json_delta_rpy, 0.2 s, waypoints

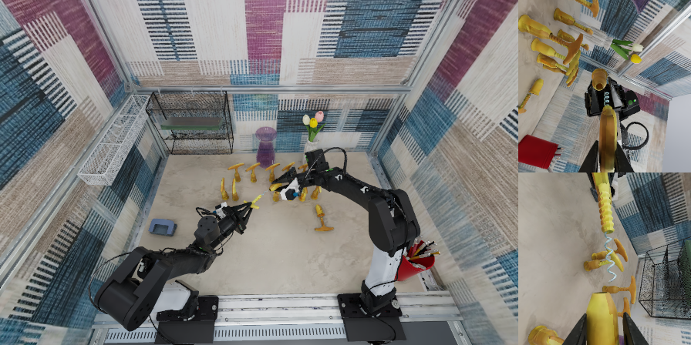R 386 -7 181, 6 91 -41, 51 33 79, 29. L 292 94 192, 71 -70 -2, 31 29 90, 12. Camera -113 60 883, 63 0 -78, -1 -100 -1

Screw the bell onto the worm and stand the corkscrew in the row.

{"right": {"position": {"x": -3.2, "y": 0.6, "z": 12.0}, "rotation": {"roll": 0.9, "pitch": -1.5, "yaw": 0.0}, "grip": 0.00}, "left": {"rotation": {"roll": 0.0, "pitch": 0.1, "yaw": 0.1}, "grip": 0.00}}
